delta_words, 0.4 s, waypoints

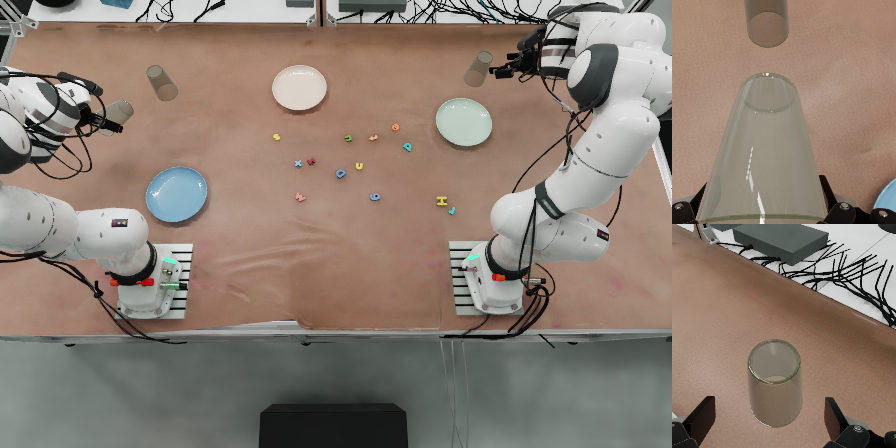R 571 1068 964, -48 67 57, 77 0 64, 89. L -696 1040 688, 15 94 31, 93 -3 -37, 80. Camera 1193, 1 94 33, 100 -1 0

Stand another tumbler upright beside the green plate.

R right 0 tipaway 0 L right 157 up 28 near 86 tipnear 26 ccw 1 tipleft 12 close 23
